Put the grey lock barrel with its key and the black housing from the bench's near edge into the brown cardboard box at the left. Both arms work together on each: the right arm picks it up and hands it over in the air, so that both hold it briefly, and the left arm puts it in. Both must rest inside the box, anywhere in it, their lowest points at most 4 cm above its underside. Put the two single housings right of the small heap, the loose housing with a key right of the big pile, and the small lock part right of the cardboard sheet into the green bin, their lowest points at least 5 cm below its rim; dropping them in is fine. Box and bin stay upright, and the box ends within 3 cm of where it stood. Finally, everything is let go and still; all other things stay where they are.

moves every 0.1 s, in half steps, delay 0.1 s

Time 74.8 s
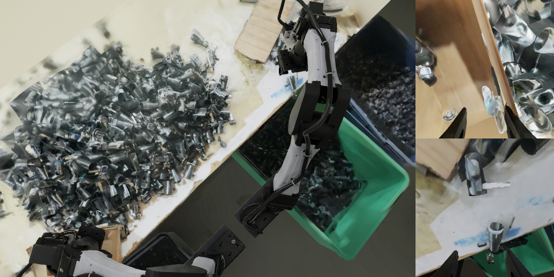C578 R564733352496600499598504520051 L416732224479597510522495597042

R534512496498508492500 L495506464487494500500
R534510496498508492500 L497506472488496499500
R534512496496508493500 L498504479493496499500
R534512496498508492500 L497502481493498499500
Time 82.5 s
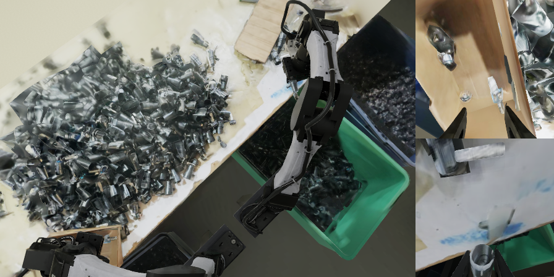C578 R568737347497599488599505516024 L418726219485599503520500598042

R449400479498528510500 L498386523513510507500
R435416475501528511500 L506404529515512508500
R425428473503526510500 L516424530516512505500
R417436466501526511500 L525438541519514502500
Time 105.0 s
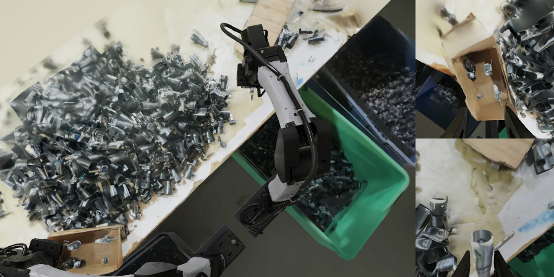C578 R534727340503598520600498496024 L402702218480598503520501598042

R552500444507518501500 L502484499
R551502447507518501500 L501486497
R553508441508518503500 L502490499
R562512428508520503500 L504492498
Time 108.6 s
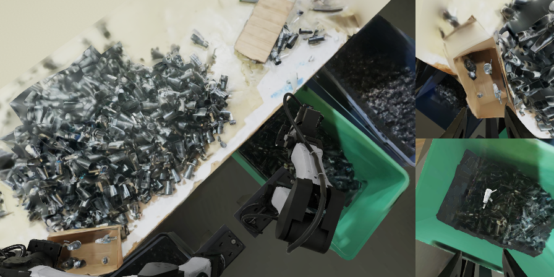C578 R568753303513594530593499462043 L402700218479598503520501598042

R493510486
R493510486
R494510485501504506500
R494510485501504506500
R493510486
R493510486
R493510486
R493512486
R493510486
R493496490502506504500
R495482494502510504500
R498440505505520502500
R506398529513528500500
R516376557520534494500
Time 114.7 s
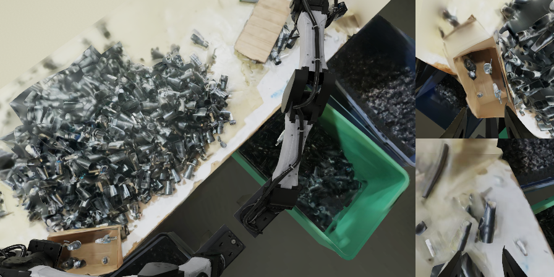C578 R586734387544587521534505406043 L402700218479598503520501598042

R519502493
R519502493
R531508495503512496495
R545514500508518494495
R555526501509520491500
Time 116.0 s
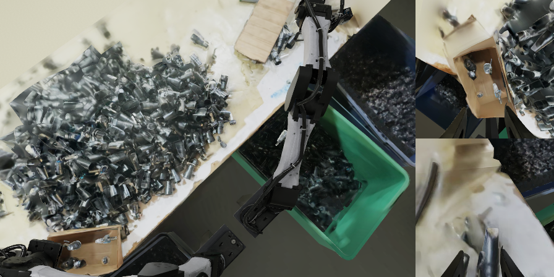C578 R595742390550583523527511404038 L402700218479598503520501598042

R520534483494506501500
R519530484494504501500
R520524485496504500500
R518514486497504499495
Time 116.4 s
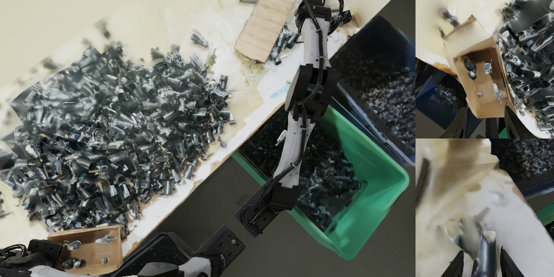C578 R596744390550584522526509404038 L402700218479598503520501598042

R518512486498504501495
R518512486498504501491
R518512486498504501491
R516512487498504501491
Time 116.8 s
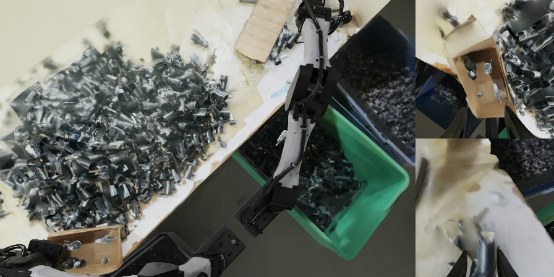C578 R596745390550584522526509404028 L402700218479598503520501598042

R516512487498504501491
R512508489498504501491
R512508489498504501495
R511508490498504501495
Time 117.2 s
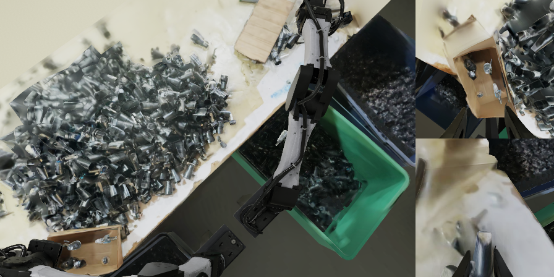C578 R597745389550584521526509404023 L402700218479598503520501598042

R506500495498504501495
R504490498498502501506
R504490500
R505490504
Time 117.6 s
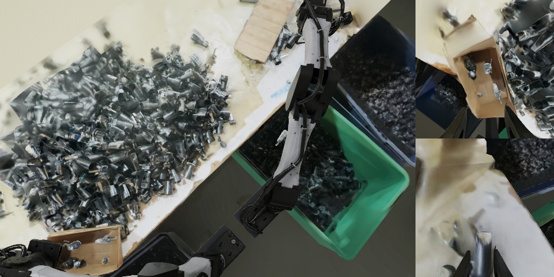C578 R597745389550584520526508404023 L402700218479598503520501598042

R504492503
R505494502
R504496500
R504496500
R504496500
R504496500
R504496500
R504496500
R503496501
R503496501
R503496501
R504482495
R506468490
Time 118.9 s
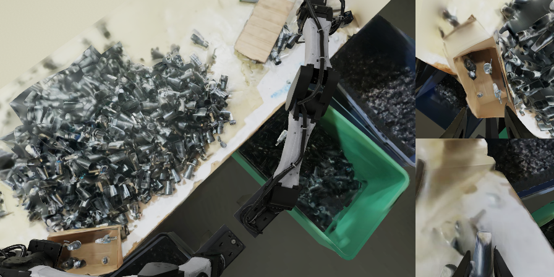C578 R597744389550584520526508404023 L402700218479598503520501598042

R509430478
R513392469
R515362454507500501500
R513348446512498501500
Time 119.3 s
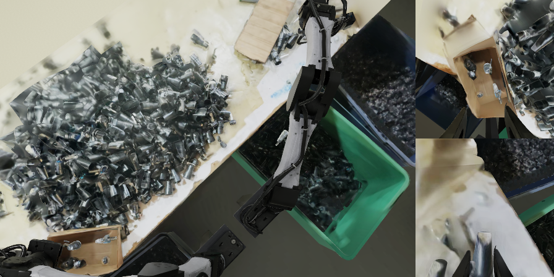C578 R598737384549585516524504403023 L402700218479598503520501598042

R504382428508494503500
R496424417503492505500
R492460428500492504500
R488482428501490506500
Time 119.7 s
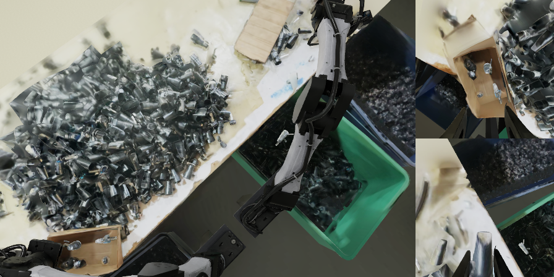C578 R599723374549585519525507403023 L402700218479598503520501598042

R485492422501490506500
R484494412499490507500
R490484440503492505500
R487486439503492505500
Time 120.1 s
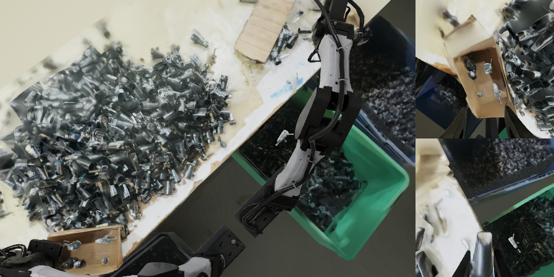C578 R597724360545587518528506404023 L402700218479598503520501598042

R485494431503490505500
R482500413501490506500
R489492438505492504500
R486494438505492504500
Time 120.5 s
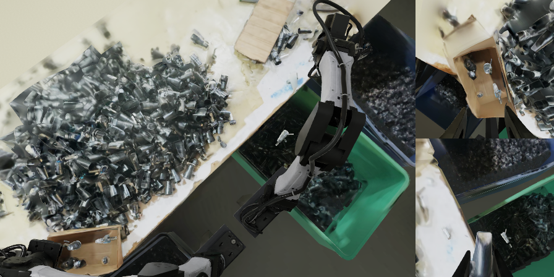C578 R595726350543588519530506405023 L402700218479598503520501598042

R482500430503490505500
R479506412499490507500
R487498439503492505500
R485500440505490504500
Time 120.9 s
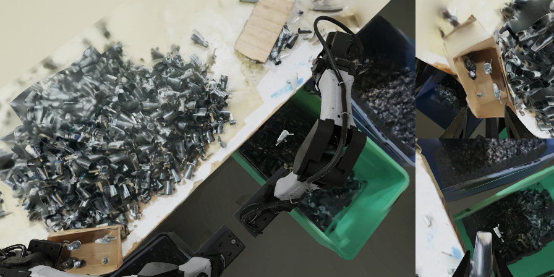C578 R593727339540590519532506406023 L402700218479598503520501598042

R483506432504490507500
R479510412502490508500
R485502440503490505500
R483504441503490505500
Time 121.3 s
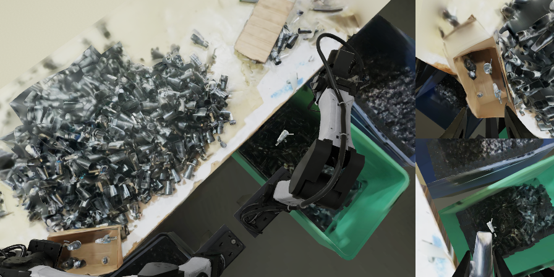C578 R592728327537591520534507406023 L402700218479598503520501598042

R480512431501488506500
R479516414501488506500
R481508442503490505500
R481510445503490505500
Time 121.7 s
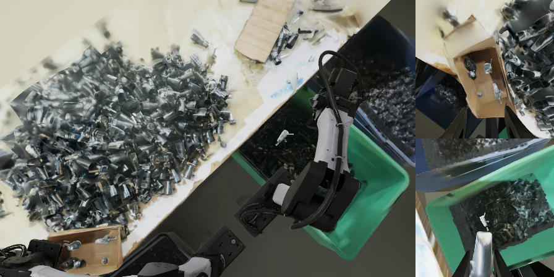C578 R590729316534592521537507407023 L402700218479598503520501598042

R479516432501488506500
R477520415500488509500
R481514440501488506500
R478526444499488507500
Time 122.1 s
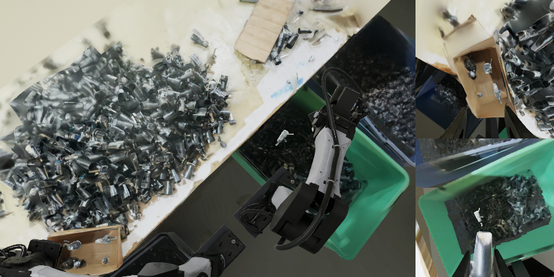C578 R589730305532592522538509408023 L402700218479598503520501598042

R476540436497486508500
R480538438499488507500
R483550450501486506500
R484562461502486508500
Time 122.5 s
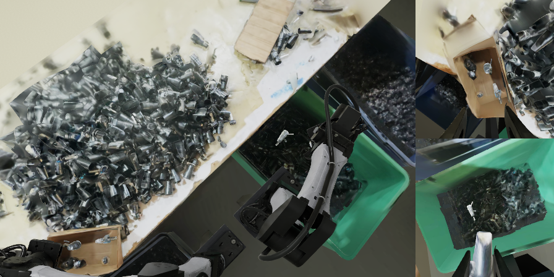C578 R587735296529593521540508409023 L402700218479598503520501598042

R483556471499488507500
R484552481501488506500
R489550492505490504500
R489556488501492506500
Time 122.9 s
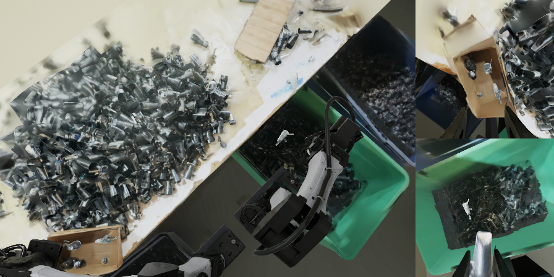C578 R588742292528593522543509410023 L402700218479598503520501598042

R485552488499492507500
R486542489499492507500
R485530492500494504500
R487526493500494504500
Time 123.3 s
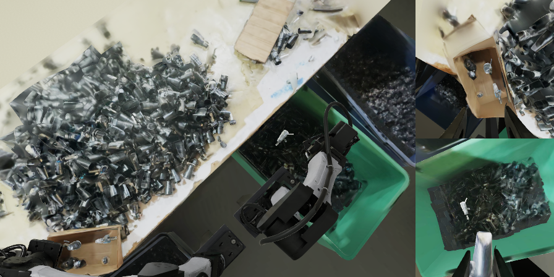C578 R588749291526594522544509411023 L402700218479598503520501598042

R487526493502494504500
R486528491500496504500
R486528489501496506500
R486528491501496506500
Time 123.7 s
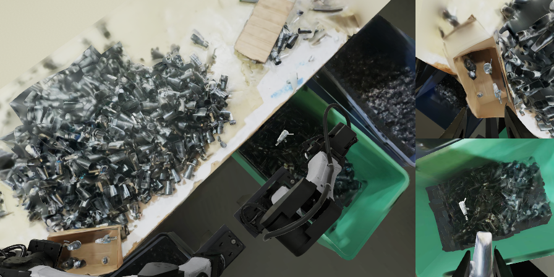C578 R588751291526594522545509411023 L402700218479598503520501598042

R485524492502496504500
R483518493502496504521
R486514494502496504521
R487512496502496504511
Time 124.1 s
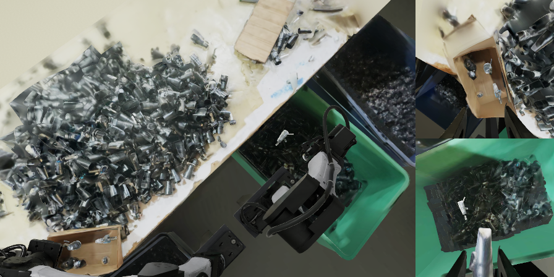C578 R588753290525594522545509411037 L402700218479598503520501598042

R486512494502496504500
R486510494502496504500
R486510494
R486510494
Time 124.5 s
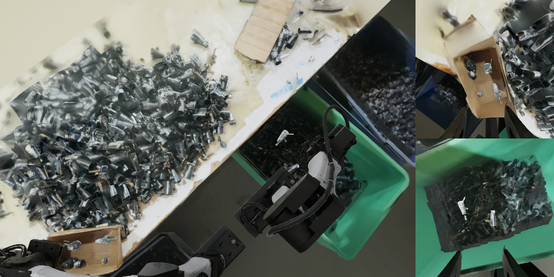C578 R588753290525594522545509411043 L402700218479598503520501598042

R487510496
R486510494
R489506497
R492504497
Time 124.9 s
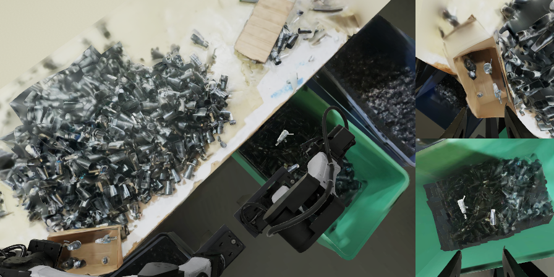C578 R587754290524594522545509411043 L402700218479598503520501598042

R493504499
R492504497
R492504497
R492504497
R493504499
R493504499
R495502498
R496502500
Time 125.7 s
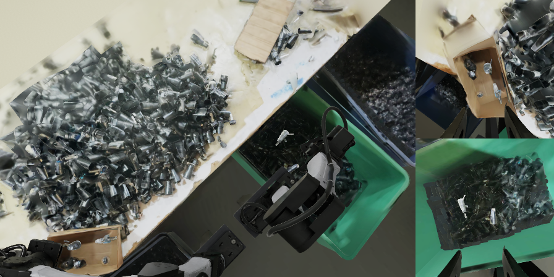C578 R587755290524595522546509411043 L402700218479598503520501598042

R496502500
hold
R496500500
R496500500
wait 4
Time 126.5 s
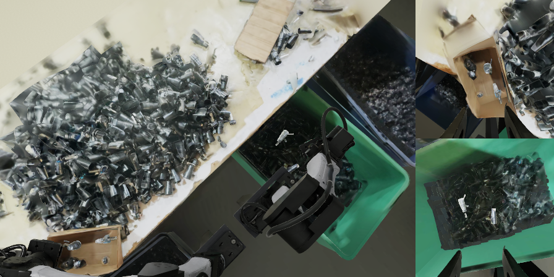C578 R587755290524594523546510412043 L402700218479598503520501598042

hold
hold
hold
R499486503
R501472506501502497500
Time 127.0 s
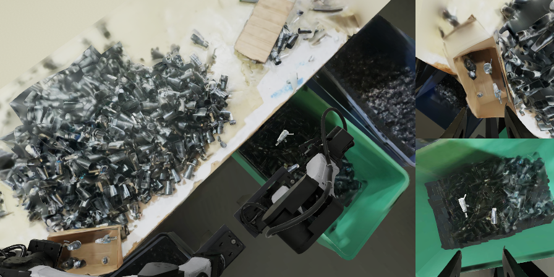C578 R586755290523594523546510412043 L402700218479598503520501598042

R502434517504508494500
R507398532508512489500
R518374556513516482500
R519372564514520479500
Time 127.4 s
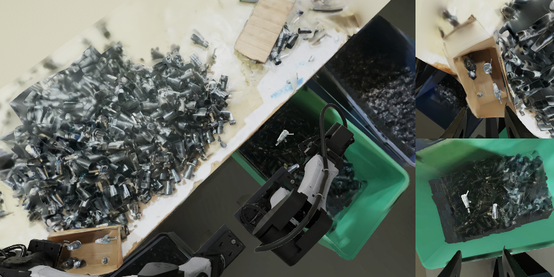C578 R584746291523594523546510412043 L402700218479598503520501598042

R514400571511524481500
R512424575511526483500
R510446563507524487500
R508464563505524488500
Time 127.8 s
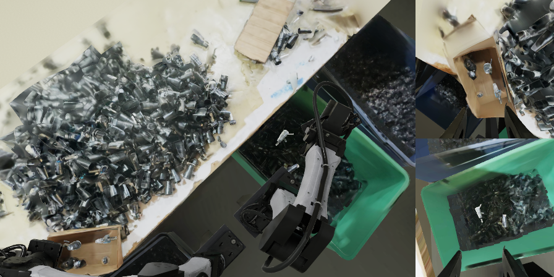C578 R583732303531591528543513411043 L402700218479598503520501598042

R505470576504522487500
R505474588506522486500
R511476566507520487500
R511474566509520486500
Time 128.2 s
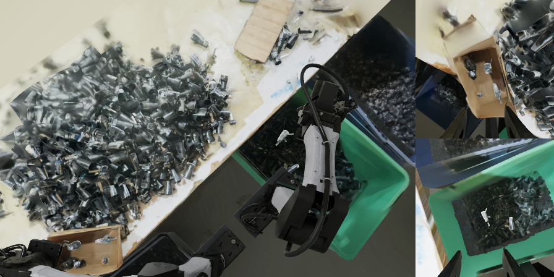C578 R582730315536590525538511408043 L402700218479598503520501598042

R508474577509518486500
R502474596511516486500
R507478571510516488500
R507476571510516488500
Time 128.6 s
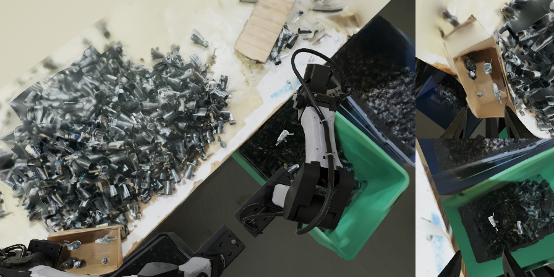C578 R581729325540588526534511407043 L402700218479598503520501598042

R505476580509516486500
R498476598511516486500
R502482569507514487500
R502482566507516487500
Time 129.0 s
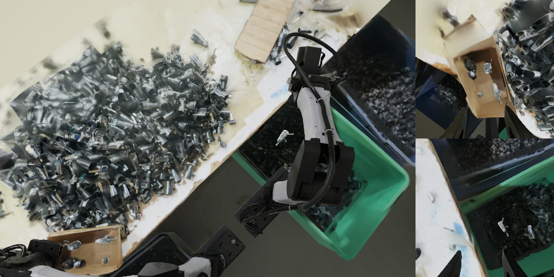C578 R580728336544586526532513406043 L402700218479598503520501598042

R501480576509516486500
R496480592508514485500
R499484564505512488500
R502484564505514488500
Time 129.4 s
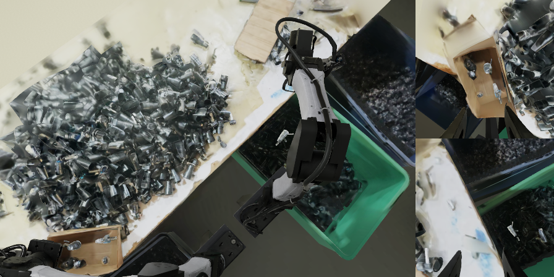C578 R578728348548584527528514405043 L402700218479598503520501598042

R500482574507514487500
R494484593508514485500
R495488565505512488500
R497488564507514487500
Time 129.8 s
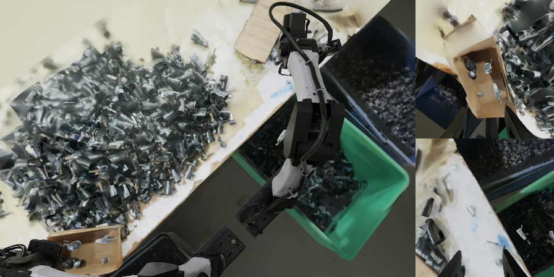C578 R577727359551582526525515404043 L402700218479598503520501598042

R499484572506514486500
R493484591508514485500
R495490565507512487500
R497492564509512486500
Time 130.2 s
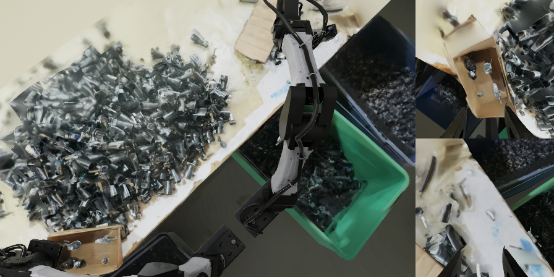C578 R576726371555580525522516404043 L402700218479598503520501598042

R499490572506512486500
R496494581508512485500
R499508577507512487500
R505514567507510487500
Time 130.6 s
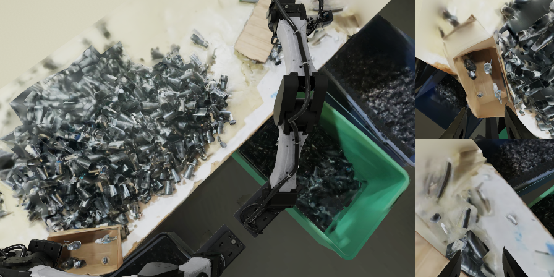C578 R575726382558577525519517403043 L402700218479598503520501598042

R509512552505510488500
R513518534503508489500
R515520526504506491500
R518520522503506492500
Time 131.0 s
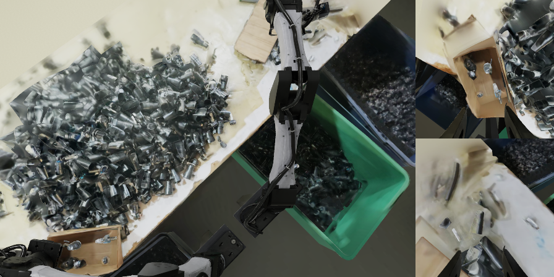C578 R576729390560576525517518403043 L402700218479598503520501598042

R520518521503504492500
R517518516503504492500
R516512510501504493500
R518512509500504491500
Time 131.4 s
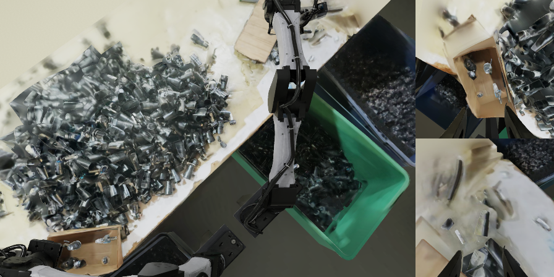C578 R576731393561575526517519403043 L402700218479598503520501598042

R521516510498504492500
R523518510498504492500
R522516509498504492500
R521512505498504492500
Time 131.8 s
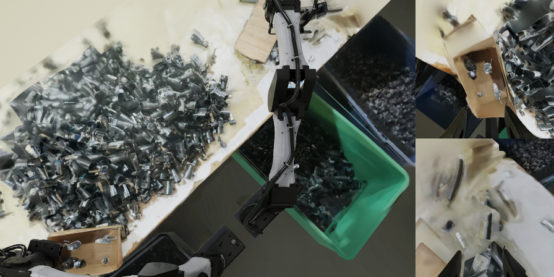C578 R577733394561575526517520403043 L402700218479598503520501598042

R517506503498504492500
R514502502499504494500
R514502502499504494500
R513504500498504492500
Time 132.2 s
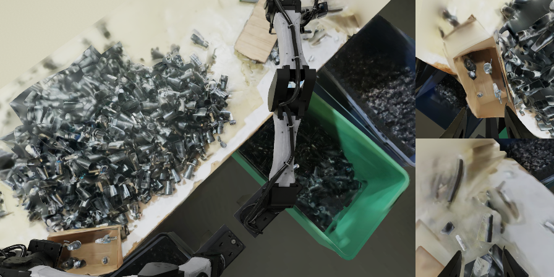C578 R578734395561575526517520403043 L402700218479598503520501598042

R513506500498504492500
R513508498498504492500
R513508498498504492500
R513508498496504493500
R513508498496504493500
R513508498498504492500
R513506498498504492500
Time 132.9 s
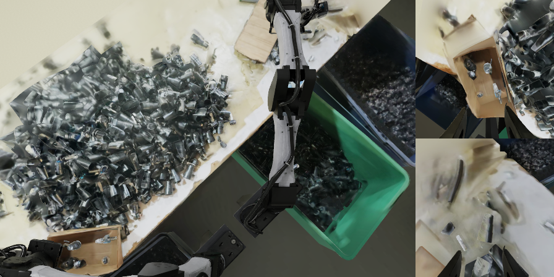C578 R578734395561575526517520403043 L402700218479598503520501598042

R514508497498504492500
R520520499497502495500
R525534501
R533552499495500498500
R535562498494498501500
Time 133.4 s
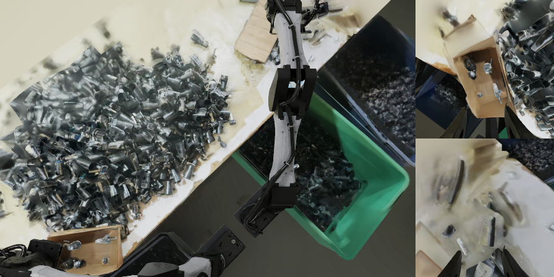C578 R580736396561574528517522404043 L402700218479598503520501598042

R526552493491498500500
R521546494491498500500
R516544501494496501500
R514546497494498501500
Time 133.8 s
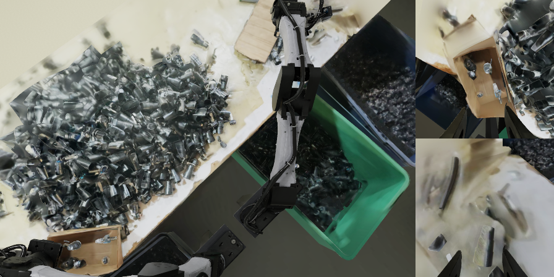C578 R583741397559575528518522404043 L402700218479598503520501598042

R514546493491498500500
R513546491491500500500
R510540493492500497500
R509536491492500497500
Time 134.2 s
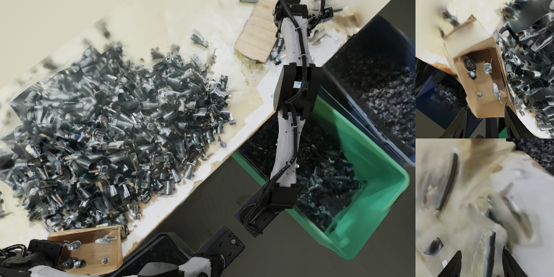C578 R584743397558576529519522404043 L402700218479598503520501598042

R509534491492502497495
R507532492492502497495
R507528492492502497492
R508526494494502496492
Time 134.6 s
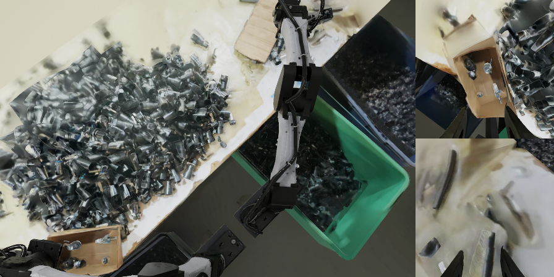C578 R584744397558576529519521404037 L402700218479598503520501598042

R508524494495502498492
R508522494495502498492
R508522494495502498492
R508522494494502496492
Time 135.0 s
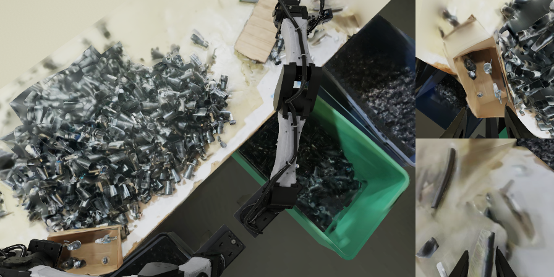C578 R584745397557577529519521404027 L402700218479598503520501598042

R508522494494502496495
R508522494494502496495
R507506496494502496506
R504488500494502496500
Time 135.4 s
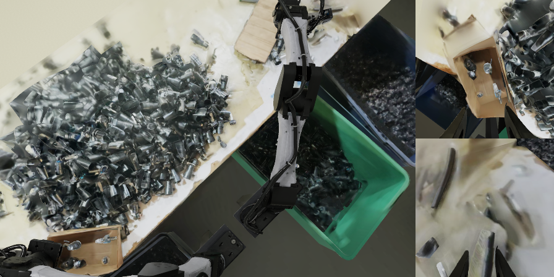C578 R584745397557577528519521404027 L402700218479598503520501598042

R506488504
R506490508
R505494506
R505498502
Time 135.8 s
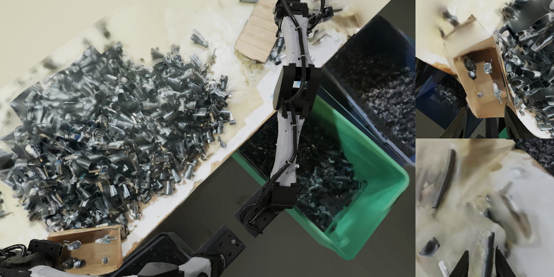C578 R584743397557578527519519404027 L402700218479598503520501598042

R505498502
R505500502
R505498502
R505500502
R505500502
R505498502
R505498502
R505498502
R505498502
R507484496
R508468489
